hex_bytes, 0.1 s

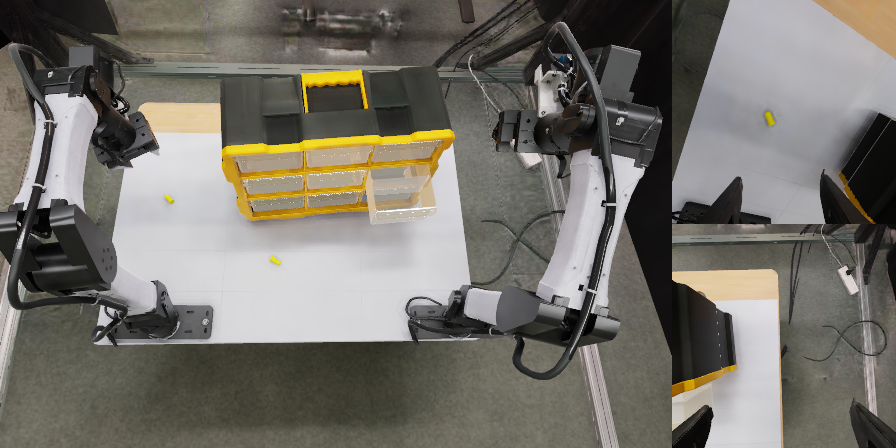R 356 620 403, 2 86 51, 100 -1 -1, 92. L -340 767 422, 6 99 12, 89 -11 45, 51. Camera 934, 5 93 35, 100 -5 0

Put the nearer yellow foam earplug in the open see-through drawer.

8008008008008008000007D87EA8AB8467A475E74E
